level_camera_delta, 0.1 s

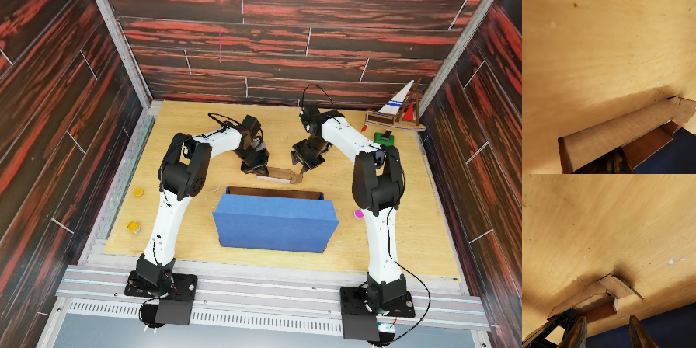R 143 819 567, -25 97 1, 59 16 -79, 38. L 28 867 575, 53 84 -6, 84 -54 -4, 0. Camera 883, 1 84 55, 100 -1 0

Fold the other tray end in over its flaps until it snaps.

R500503500482565501506 L491527492496500508500
